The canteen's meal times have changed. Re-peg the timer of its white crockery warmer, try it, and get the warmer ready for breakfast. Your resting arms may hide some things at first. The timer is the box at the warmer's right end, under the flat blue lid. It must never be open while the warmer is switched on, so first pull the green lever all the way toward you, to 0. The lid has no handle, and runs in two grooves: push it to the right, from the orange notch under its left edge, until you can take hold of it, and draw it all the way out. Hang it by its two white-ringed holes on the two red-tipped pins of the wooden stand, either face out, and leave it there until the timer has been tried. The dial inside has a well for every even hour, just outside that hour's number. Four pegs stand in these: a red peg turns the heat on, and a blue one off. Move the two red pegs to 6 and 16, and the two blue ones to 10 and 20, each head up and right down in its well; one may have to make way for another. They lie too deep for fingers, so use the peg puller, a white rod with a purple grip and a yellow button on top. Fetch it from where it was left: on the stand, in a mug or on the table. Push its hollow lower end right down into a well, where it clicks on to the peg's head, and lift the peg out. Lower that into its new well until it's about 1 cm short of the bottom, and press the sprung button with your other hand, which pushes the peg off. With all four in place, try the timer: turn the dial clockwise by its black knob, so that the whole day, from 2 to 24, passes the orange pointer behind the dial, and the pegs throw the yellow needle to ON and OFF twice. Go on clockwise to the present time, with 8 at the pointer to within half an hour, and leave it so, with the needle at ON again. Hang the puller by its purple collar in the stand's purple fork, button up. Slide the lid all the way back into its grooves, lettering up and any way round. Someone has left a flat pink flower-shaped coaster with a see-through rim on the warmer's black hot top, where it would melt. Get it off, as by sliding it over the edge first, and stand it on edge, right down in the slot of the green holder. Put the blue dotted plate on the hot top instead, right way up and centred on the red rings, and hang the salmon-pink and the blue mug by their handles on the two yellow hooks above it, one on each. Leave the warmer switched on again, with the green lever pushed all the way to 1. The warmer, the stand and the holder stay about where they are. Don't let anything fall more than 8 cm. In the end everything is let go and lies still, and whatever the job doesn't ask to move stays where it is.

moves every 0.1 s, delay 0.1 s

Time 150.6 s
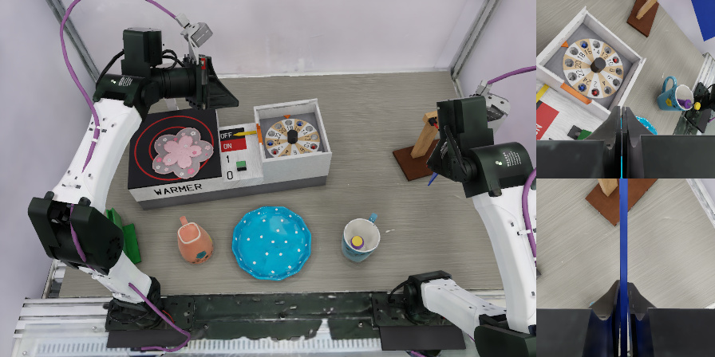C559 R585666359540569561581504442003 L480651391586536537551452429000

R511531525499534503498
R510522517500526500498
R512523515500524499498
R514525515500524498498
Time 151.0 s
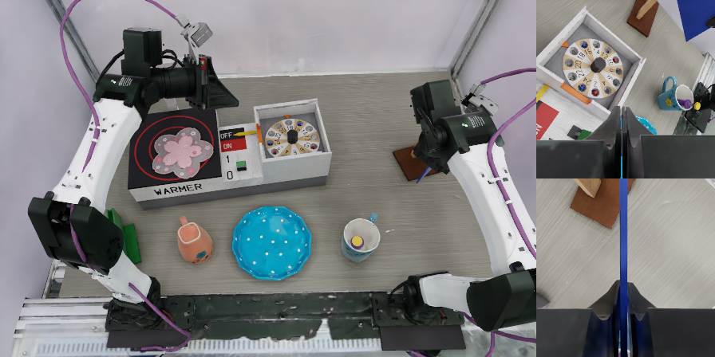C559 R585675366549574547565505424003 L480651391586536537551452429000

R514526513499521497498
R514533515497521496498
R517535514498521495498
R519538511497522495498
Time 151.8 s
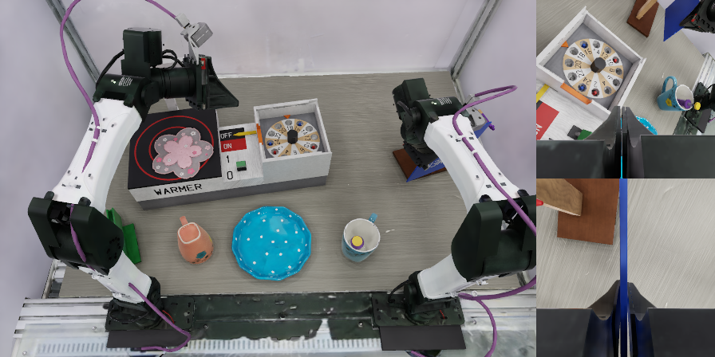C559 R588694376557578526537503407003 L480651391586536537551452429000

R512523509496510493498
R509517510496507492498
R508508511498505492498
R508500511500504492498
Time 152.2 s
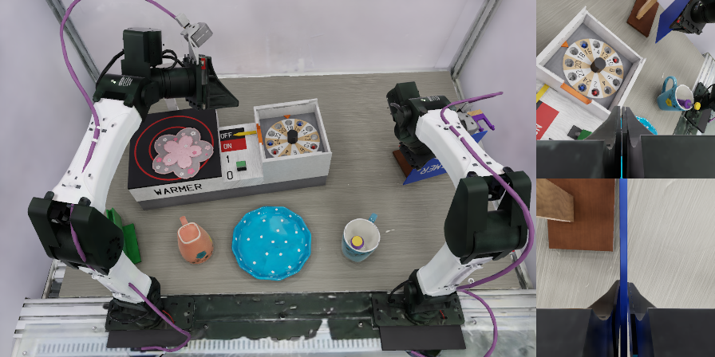C559 R588701379558579519531500405003 L480651391586536537551452429000

R508497510500503492498
R508498508499503492498
R508500506498503492498
R507501505497503492498
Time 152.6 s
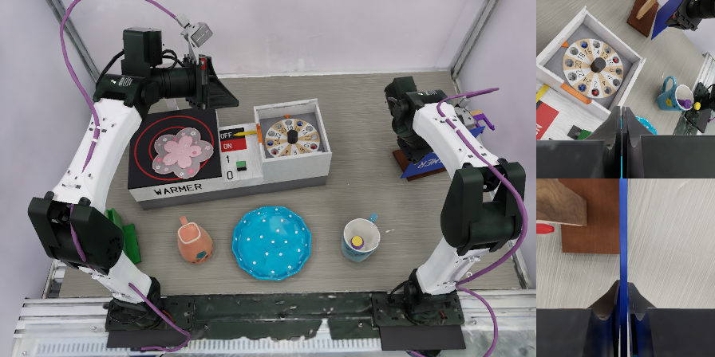C559 R588701383558579520530502405003 L480651391586536537551452429000

R507500504497502492498
R508499501497502492498
R509499496497502492498
R509499494497502492498
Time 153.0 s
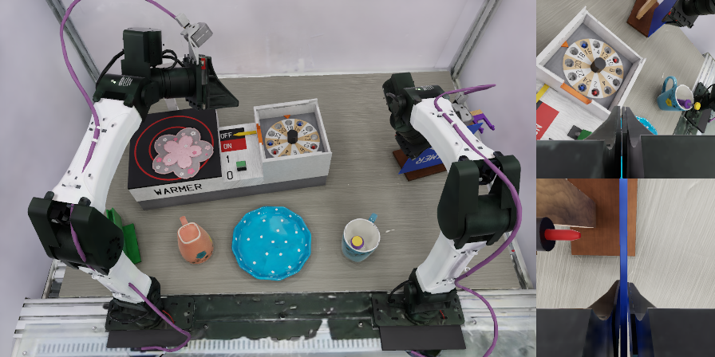C559 R588701386558579520529503404003 L480651391586536537551452429000

R509499493496502492498
R509500493496501491498
R509500493496501491498
R508500493496501492498
R506500494497501494498
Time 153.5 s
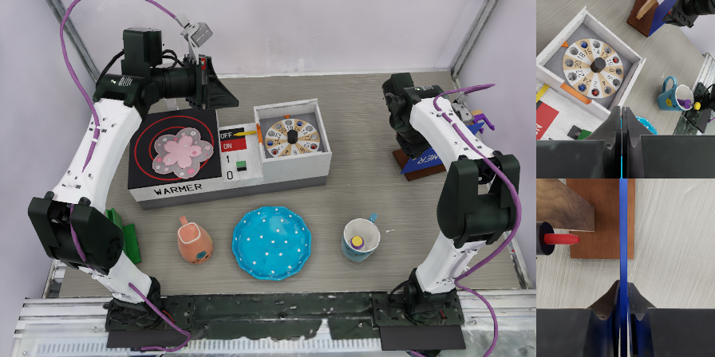C559 R589701386561577519528501404003 L480651391586536537551452429000

R504500496498501496498
R502499498
hold
hold
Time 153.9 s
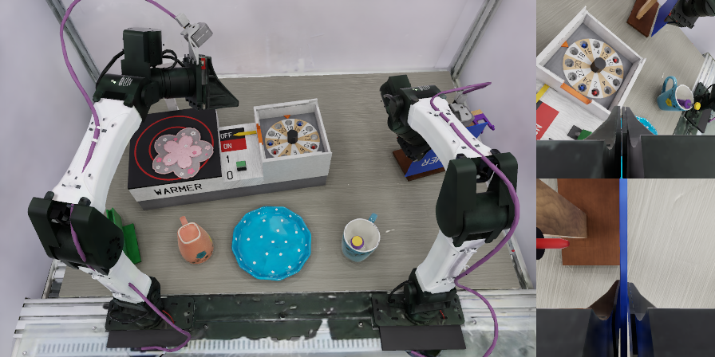C559 R590701384565574517527498404003 L480651391586536537551452429000

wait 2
R497500504
R495500507501499501498
R494500508
R494501508502499501498
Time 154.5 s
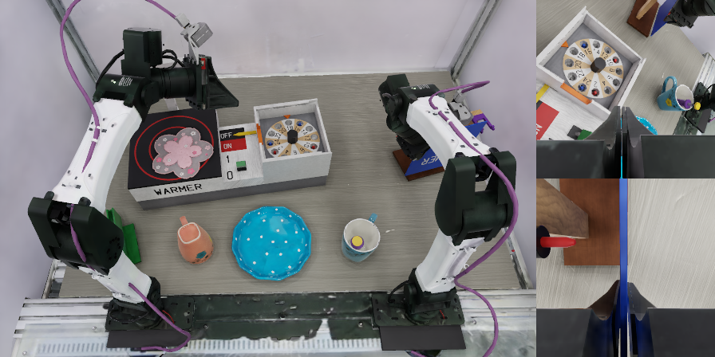C559 R589701386565574517528498404003 L480651391586536537551452429000

R494500508
R494500509503500501498
R495500509503500501498
R496500506
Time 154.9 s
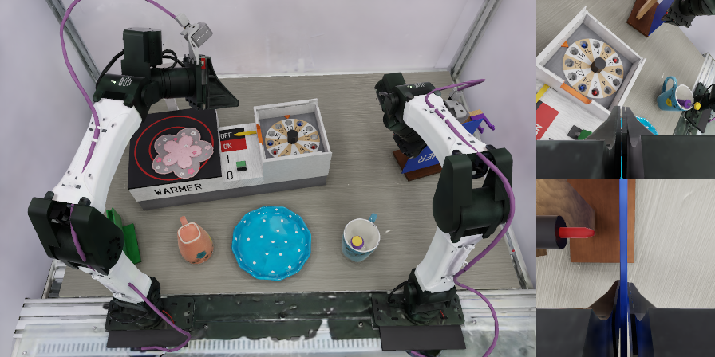C559 R588701387564574518528499404003 L480651391586536537551452429000

R498500504
R499499504
R499499504
R499499504
R499500503
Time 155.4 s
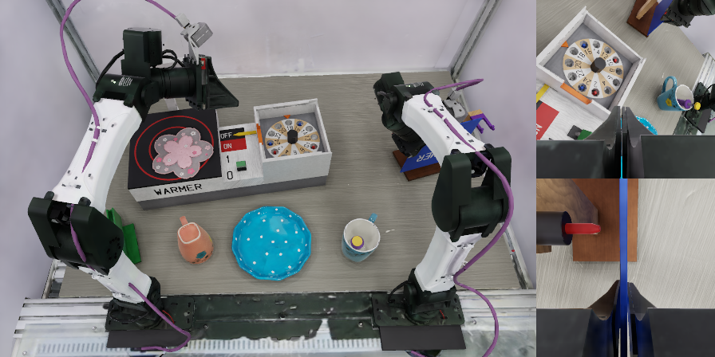C559 R587701388564574519528500404003 L480651391586536537551452429000

R499500503
R499501502
hold
hold
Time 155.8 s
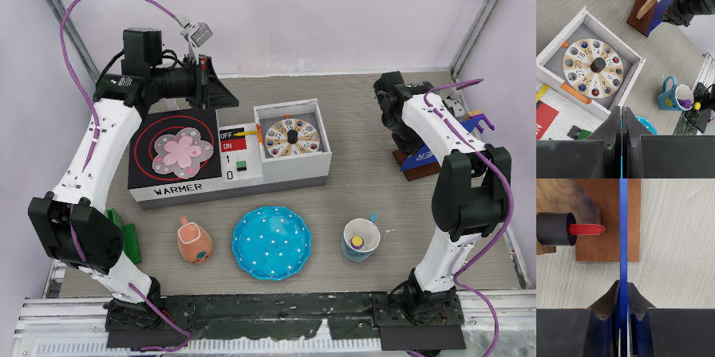C559 R587701389564574519528501404003 L480651391586536537551452429000

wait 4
R500501499
R500502500
R500502501
R500502503
R499501505
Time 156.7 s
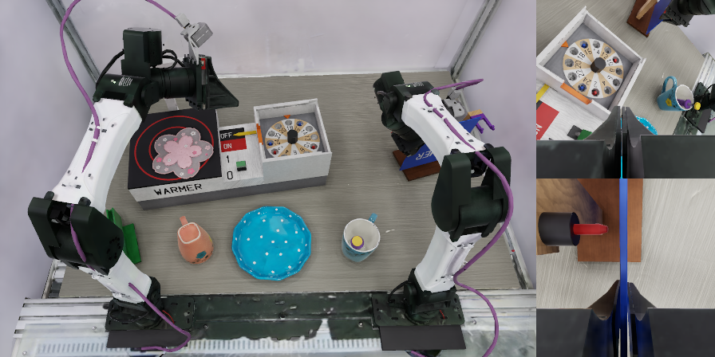C559 R587701389564574519528501404003 L480651391586536537551452429000

R498500508
R497498510
R497497511
R497497508
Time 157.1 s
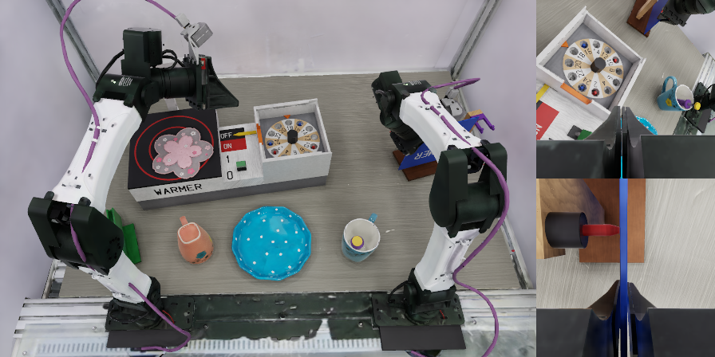C559 R587702390564574518527500404003 L480651391586536537551452429000

R497497510502498501498
R496497513502498501498
R495497513502497501498
R496497513502497501498
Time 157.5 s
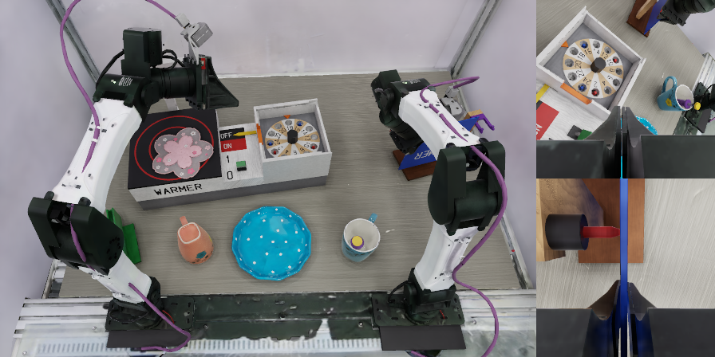C559 R587702391565574517526499404003 L480651391586536537551452429000

R496497511503497501498
R496496510503497501498
R496496510503497501498
R496496510503497501498
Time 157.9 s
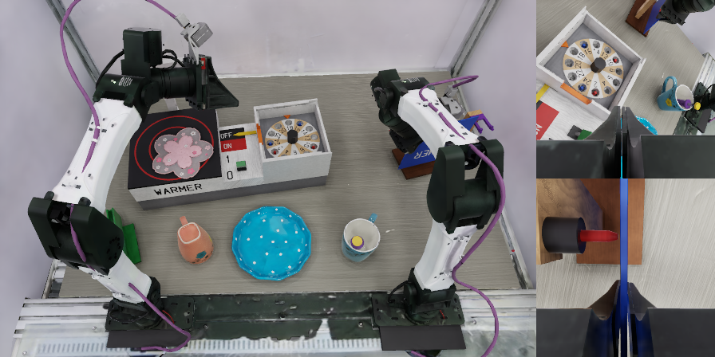C559 R587703391565574517527499404003 L480651391586536537551452429000

R496496510503497501498
R496497510503497501498
R496497509503498501498
R497498506
R498500503
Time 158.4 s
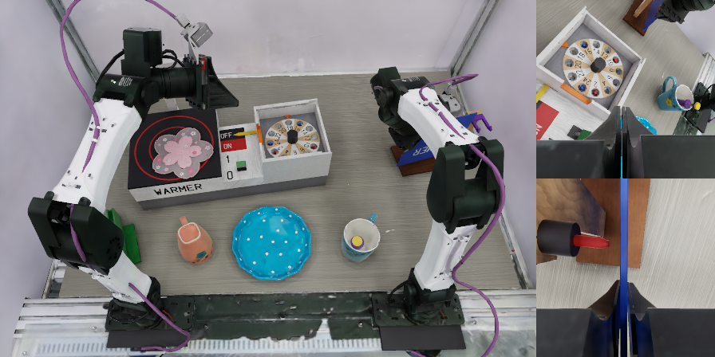C559 R586702394564574520529501404003 L480651391586536537551452429000

hold
R500501498
R500501497
R500501497
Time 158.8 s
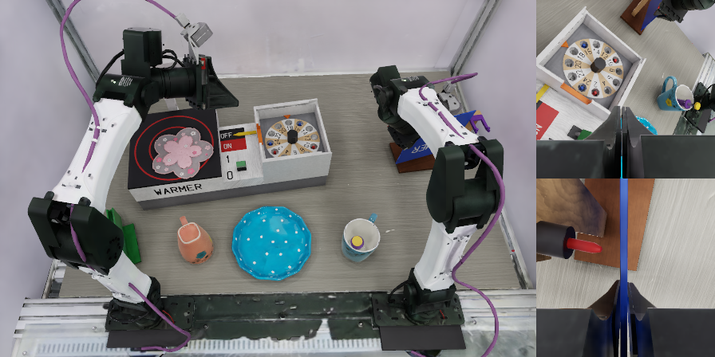C559 R586702394564574521529503404003 L480651391586536537551452429000

R500501497
R500501497
R500501497
R500501498
R500501497
R501501494
R502501490499502500498
R501501490498503500498
R500501490498505500498
R499500491498506500498
R499500491497507499498
R501500491496507499498
R502501491496508499498
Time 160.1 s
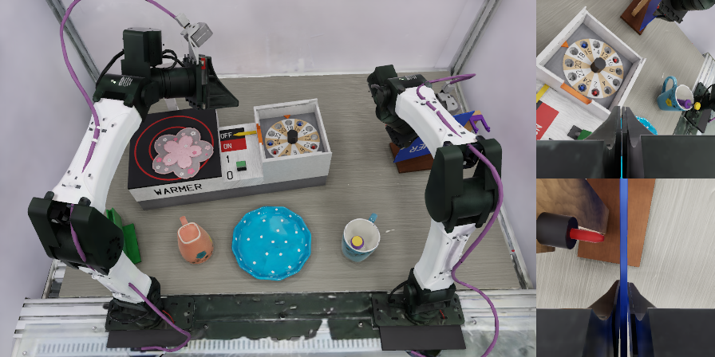C559 R584701395564574520526504403003 L480651391586536537551452429000

R502501490496508498498
R503501490496508498498
R504501488495508498498
R505501487494508497498
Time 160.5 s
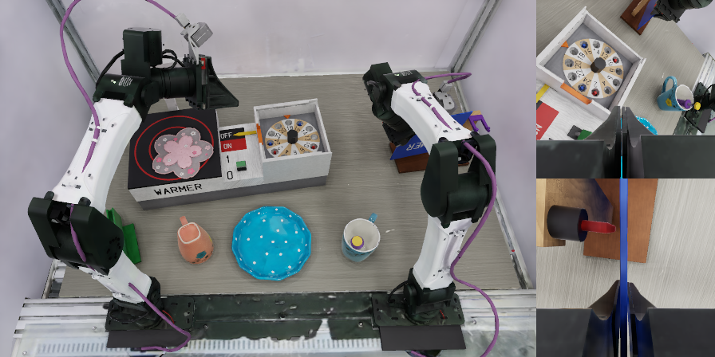C559 R582701396564575519522506403003 L480651391586536537551452429000

R505500487494508497498
R505500487494508497498
R505500487494508497498
R505500488494508497498
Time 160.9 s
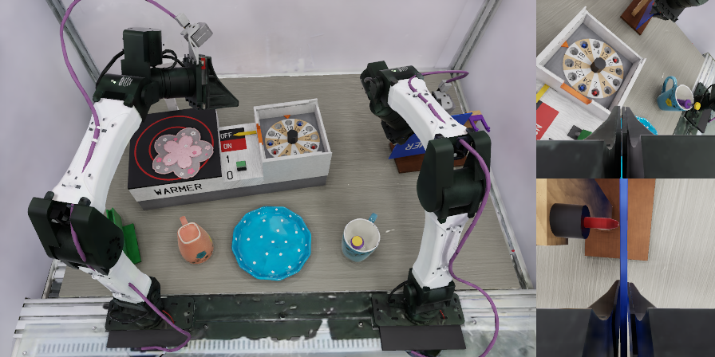C559 R582701397565575515517505402003 L480651391586536537551452429000

R505500490494506497498
R505500492494505497498
R505500492494503497498
R505500492495503497498
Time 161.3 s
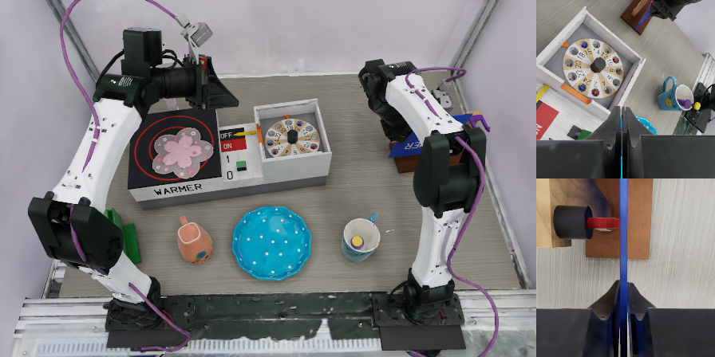C559 R582701398565575512513504401003 L480651391586536537551452429000

R505500490495502497498
R505500490496502497498
R505500491496502497498
R505500491496502497498
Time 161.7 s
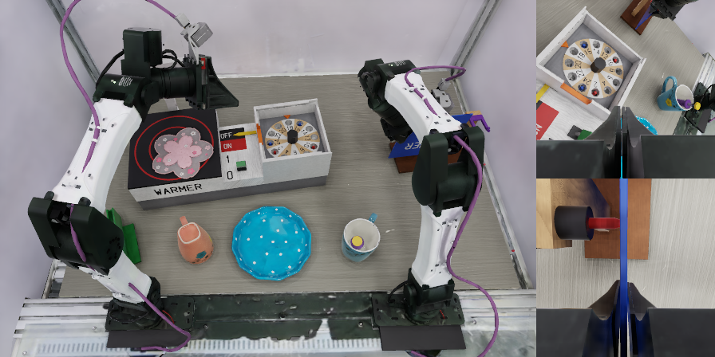C559 R582701398565575511513504401003 L480651391586536537551452429000

R505500491496501497498
R505500492497501497498
R505500494497501498498
R505500495
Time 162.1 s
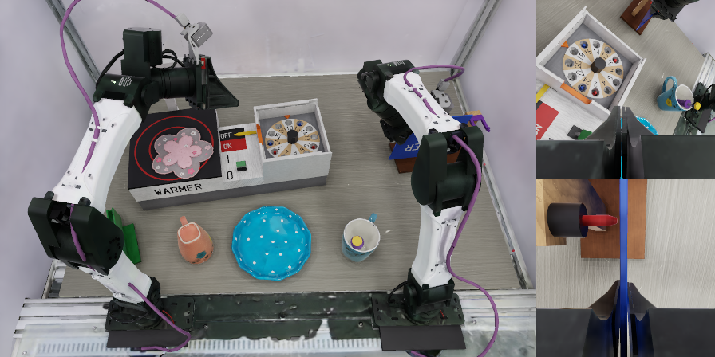C559 R582701396566575509512501401003 L480651391586536537551452429000

R505500497
R504500499
R503500500
R502500501
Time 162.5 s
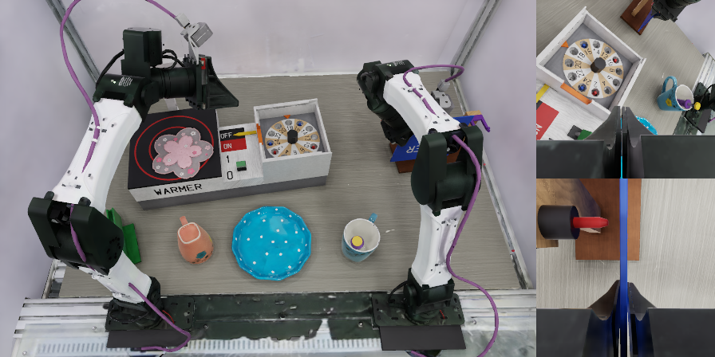C559 R582701395567574508512500401003 L480651391586536537551452429000

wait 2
R502499502501500500498
R503498504502501500498
R503498504
R502498504
R502498504
R501498504
R501498504
R501498503
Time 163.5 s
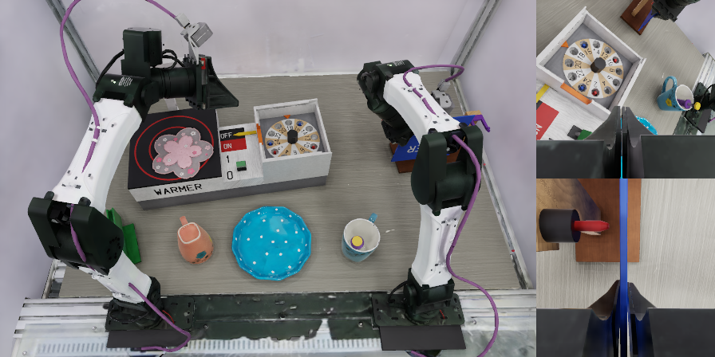C559 R583701396567573508512500401003 L480651391586536537551452429000

R501499503
R500500502
R500500502
R499500502
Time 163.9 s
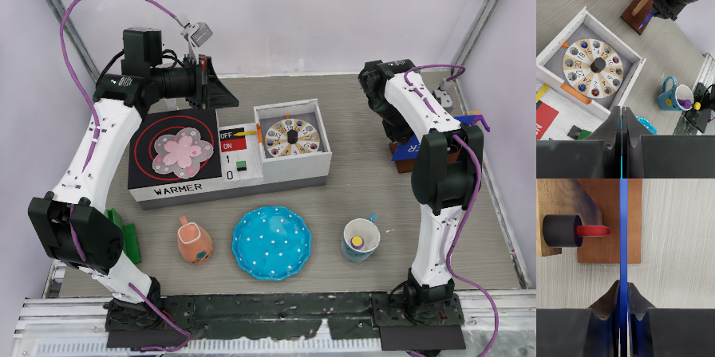C559 R583701396567574508511500401003 L480651391586536537551452429000

hold
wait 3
R499499501
R499499502
R499499503
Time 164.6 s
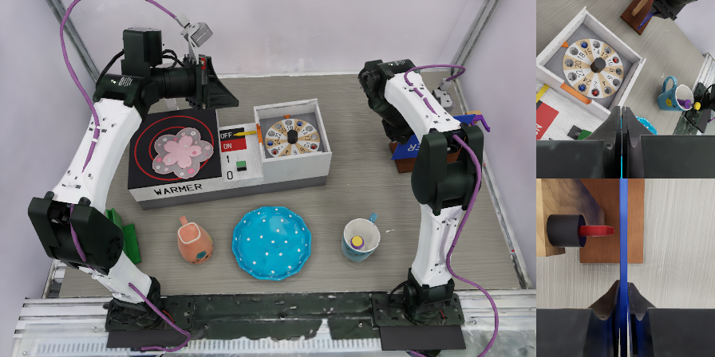C559 R583700397567574509511502401003 L480651391586536537551452429000

R499501503
R499502503499500500498
R499501504
R499501505500500501498
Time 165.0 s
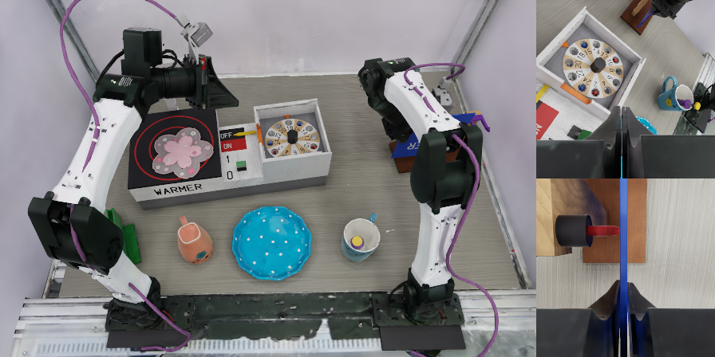C559 R583700397567573508511501401003 L480651391586536537551452429000

R499501506
R499501506
R499501506
R498501505
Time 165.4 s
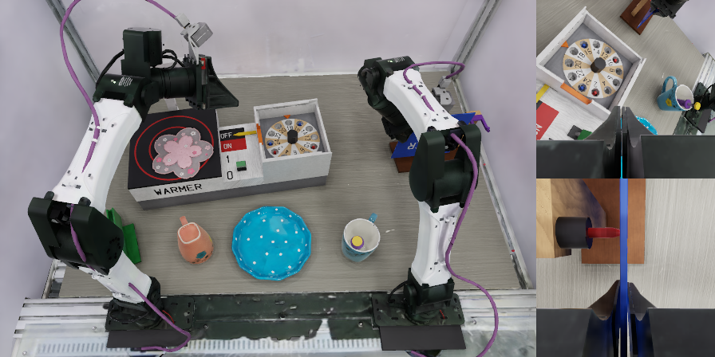C559 R583700398567573507510501401003 L480651391586536537551452429000

R498501505
R498501505
R498501505
R498501504
R499501504
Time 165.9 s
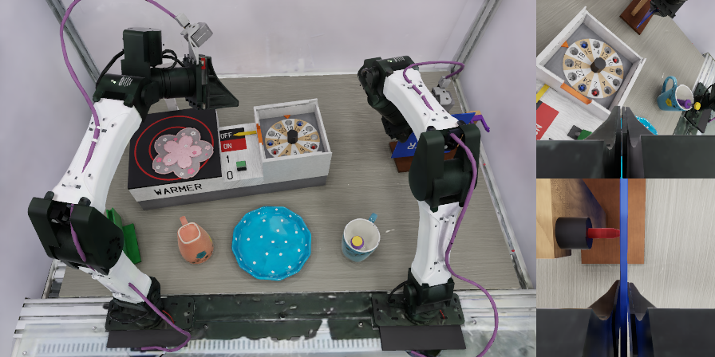C559 R583700398567573507510501401003 L480651391586536537551452429000

R499500503
R499500503
R499500502
hold
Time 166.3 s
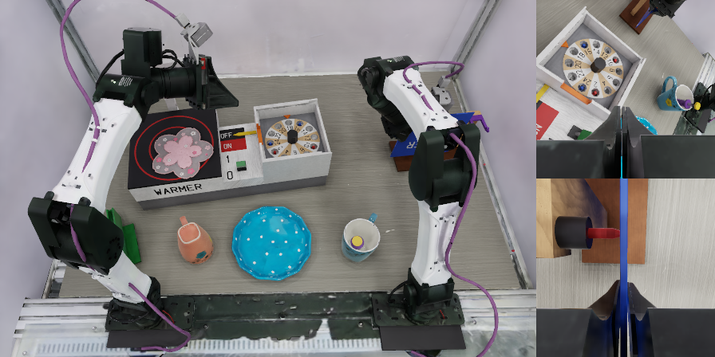C559 R583701399567574508511502401003 L480651391586536537551452429000

hold
R501499497
R502499495
R502499495
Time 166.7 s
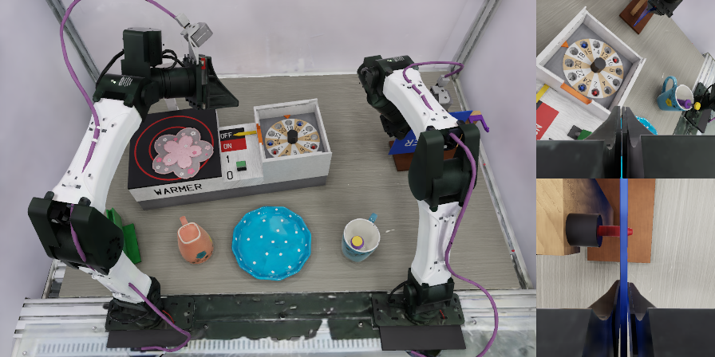C559 R582701400566574510511503401003 L480651391586536537551452429000

R502500495
R501499497499500499498
R501499497
R501499499
R501499500500500499498
R501499501
R501499502
R501499503
R501500503
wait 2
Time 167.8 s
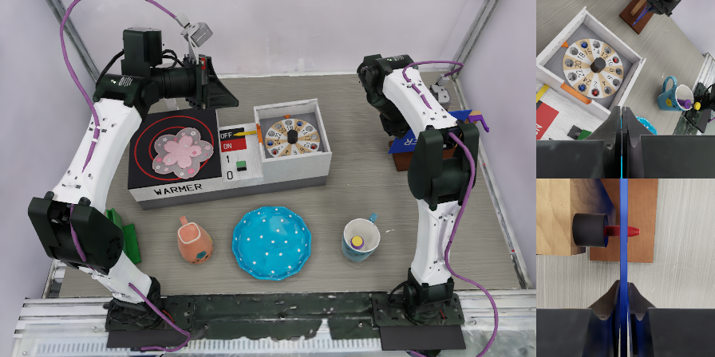C559 R582701401566574510511504401003 L480651391586536537551452429000

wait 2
R501499500500500499530 L502506486502498501540
R501499499500500499530 L504512473504497502540
R501500499500500499525 L504515466506496502535
R499502498 L508510463509496502500
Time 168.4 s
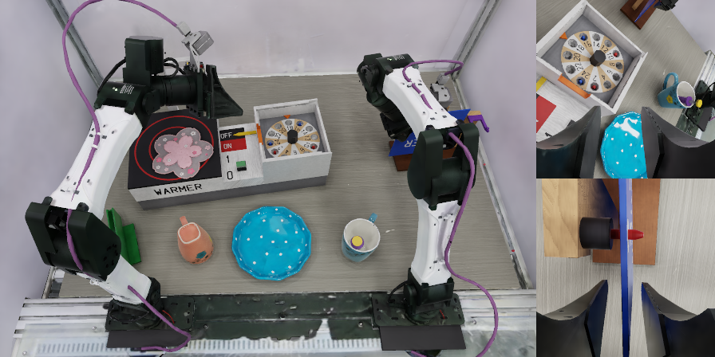C559 R583700402567573511511505401031 L480657384584539537553451430039

R498503497 L511507467513495502500
R498503497 L513512469512493502500
R498503497 L509512480509493502500
R492496497499497501500 L510511484510492502500
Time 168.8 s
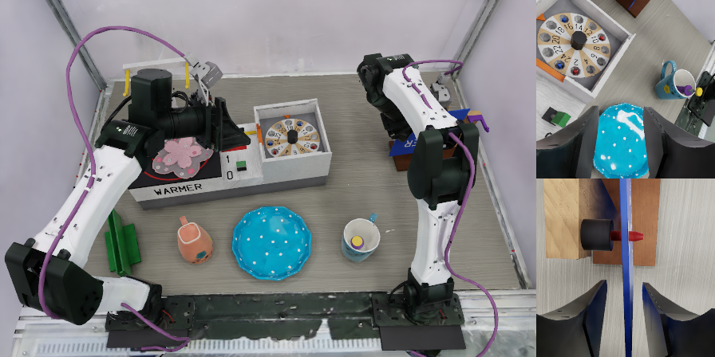C559 R583700402567573511511505401031 L484660370583537540554459427041

R486489496499494501500 L512512485510491502500
R481483495499492501500 L517519478510491502500
R483483496500492501500 L513512483509493501500
R479475497501491502500 L512509488510491500500
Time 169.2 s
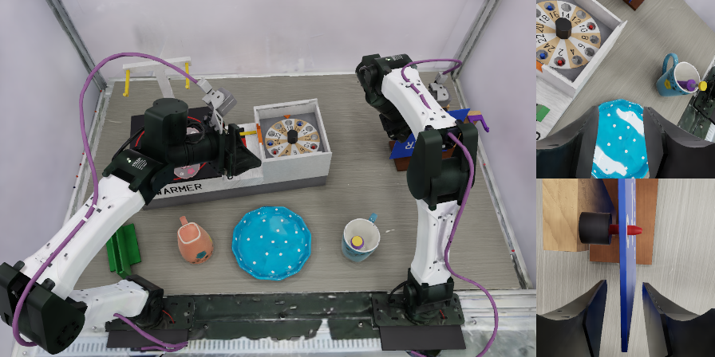C559 R581699401567573512515502401031 L490666360582538544556466425041

R477469496502489502500 L513509489511489500500
R477465496503490502500 L513513488510489501500
R481471496503492502500 L518515481510491501500
R488478496503495502500 L516512485511488500500
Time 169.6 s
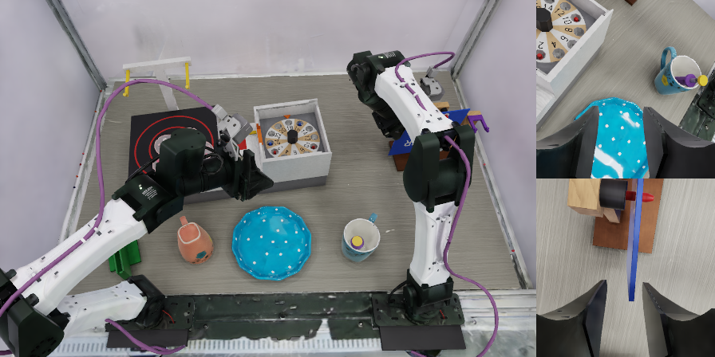C559 R575695401566573517523502403031 L496670352580536548558473423041

R494484497502497502500 L513511491510488500500
R496487497502498502500 L515511488510488500500
R496487498502498502500 L515510490510487499500
R496487499503498502500 L513509493509487498500
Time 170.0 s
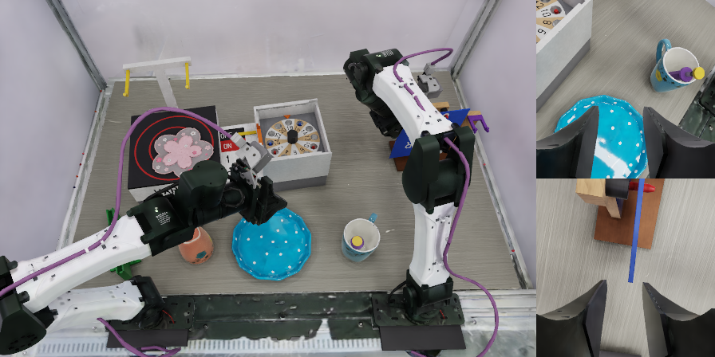C559 R575694400566573517525501403031 L502675344577535553562481424041

R496487499503499502500 L516513489509488499500
R496490500503499502500 L517514490509487499500
R496495500 L517515490509487499500
R496501500 L520516486509488499500
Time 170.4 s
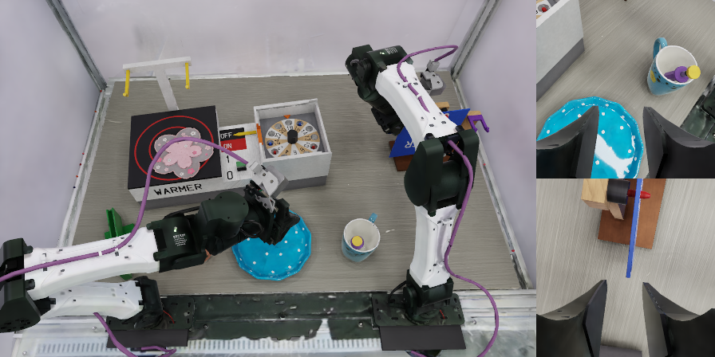C559 R575689400565573521526504403031 L509680336575533557564488424041

R497504500 L520515488510486498500
R498505500 L522515487511486498500
R499505500 L514510492508488497500
R500504500 L514509494508488497500
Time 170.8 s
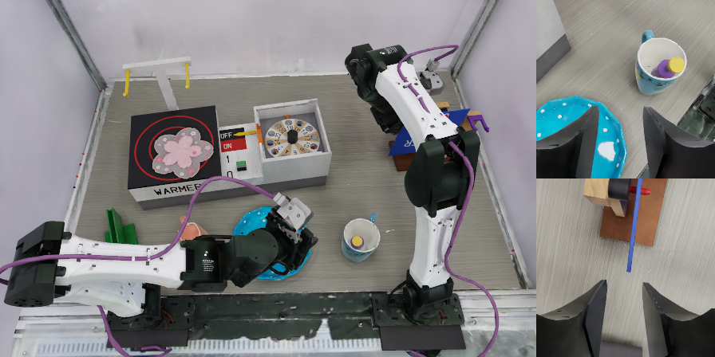C559 R574689400565573521526505404031 L518687327572530563566497425041

R500504500 L517507494508487496500
R500504501 L524511489509488497500
R500504501 L523508488508490497500
R500503500 L521499494507490495500
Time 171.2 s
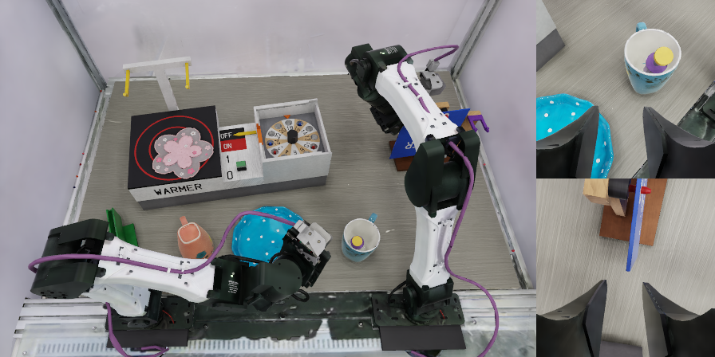C559 R574690400564574521526505404031 L525695322568529568570505429041

R500503500 L518492500506490493500
R500503500 L518492500506491494500
R500503500 L515496498505493496500
R500503500 L511498498505494497500
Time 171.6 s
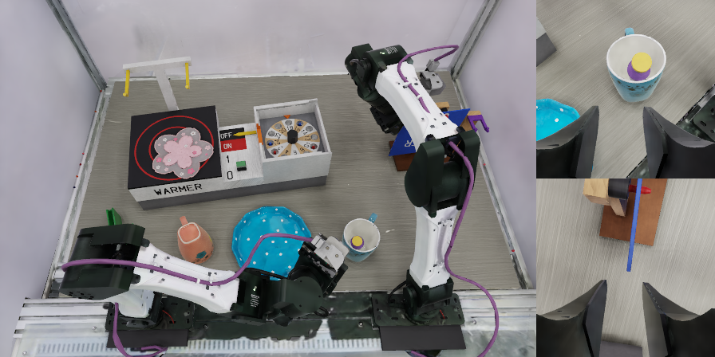C559 R574690400564574521526505404031 L531695321565524572573505432041

R500503500 L508496500504494497500
R500503500 L507496501504494498500
R500503500 L506496501504495498500
R500503500 L506497500504495499500
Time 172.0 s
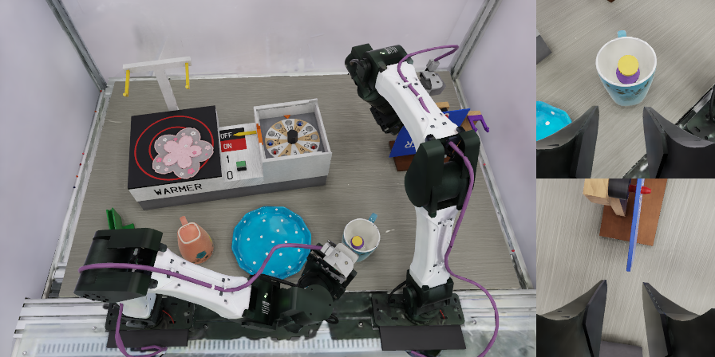C559 R574690400564574521526505404031 L534696320564522574575506434041

R500503500 L505499500504495499500
R500503500 L504498500504496499500
R501503500 L501498502503496499500
L498496503503496499500
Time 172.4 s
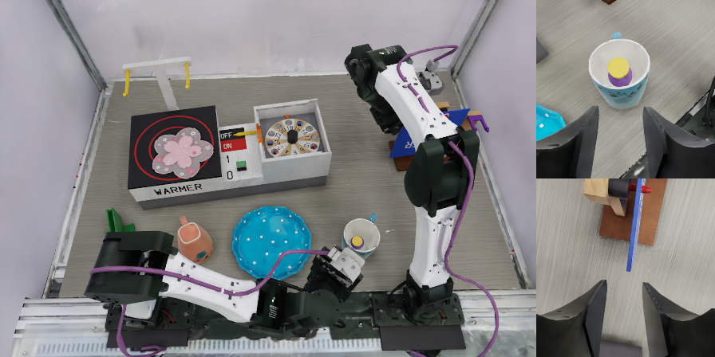C559 R574690400564574520526504404031 L536697319563521574575507434041

L498495503502496499500
L498496503502496499500
L498496503502496499500
L498498502502497499500
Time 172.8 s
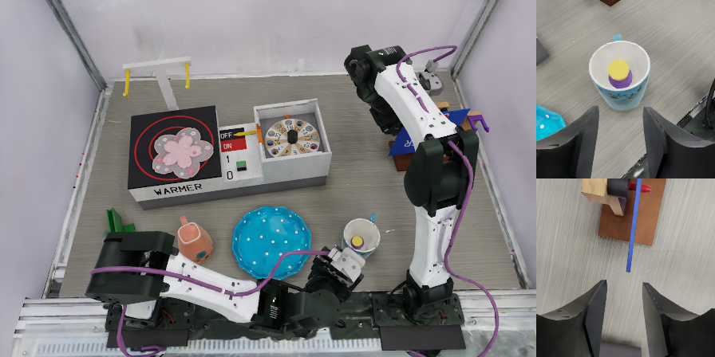C559 R574690400565574520526503404031 L536696319562520576576507436041

L498499501
hold
hold
hold
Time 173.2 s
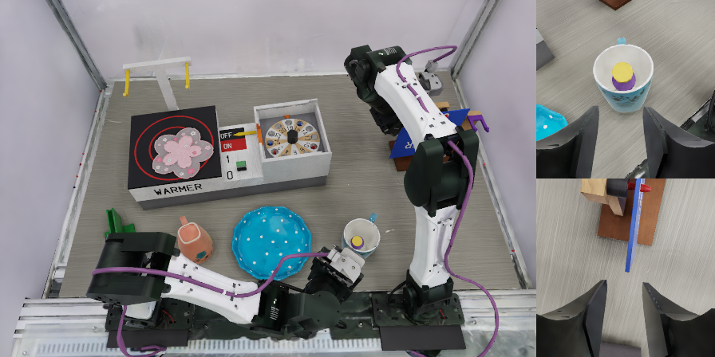C559 R574690400565574520526503403031 L536695319561518577578507437041

hold
L499502500
L499502500
L500502500
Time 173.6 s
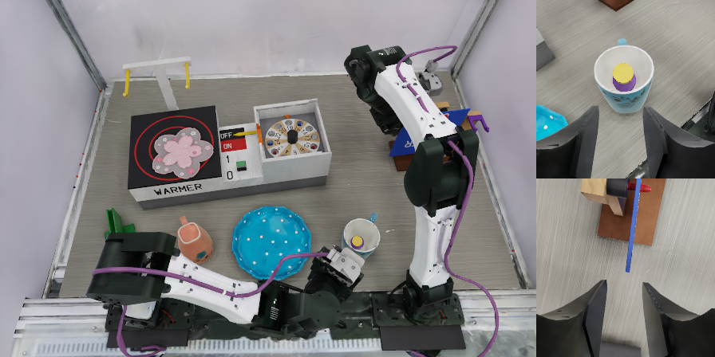C559 R574690400565574520526503403031 L536695320561518577578507437041

L499502500
L499502500
L499502500
L500502500
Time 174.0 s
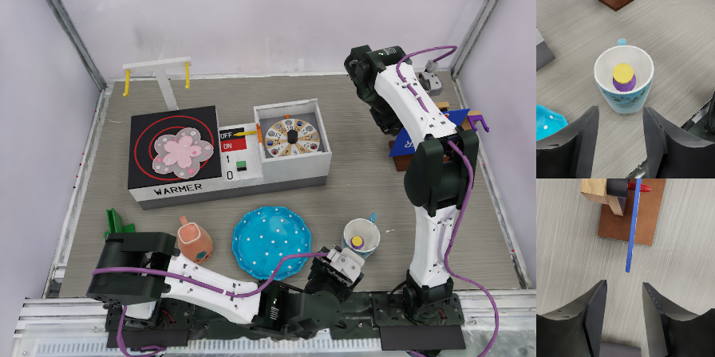C559 R574691400565574520526503403031 L536695320561518577578507437041

L499502500
L499502500
L499502500
hold
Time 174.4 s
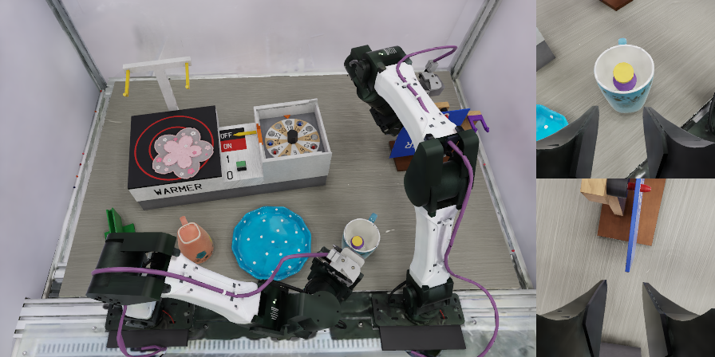C559 R574691400565574520526503403031 L536696320561518577578508437041

hold
hold
hold
hold
